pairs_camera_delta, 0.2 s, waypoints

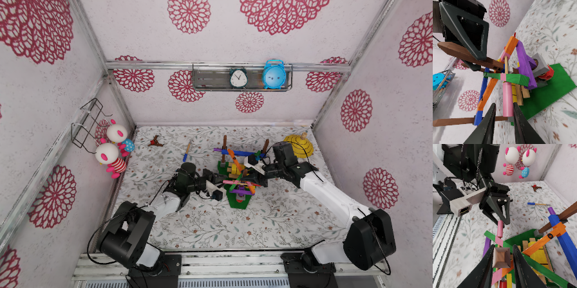R 112 129 788, -87 22 45, 11 -79 60, 29. L 33 154 832, 90 -7 43, -9 93 35, 29. Camera 909, 2 -62 -79

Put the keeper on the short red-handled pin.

R: position x=+0 y=+0 z=-1 rotation rx=-0.2 ry=-0.5 rz=+0.0 grip=+1 | L: position x=+5 y=+9 z=-6 rotation rx=-0.5 ry=+2.1 rz=+1.5 grip=+2
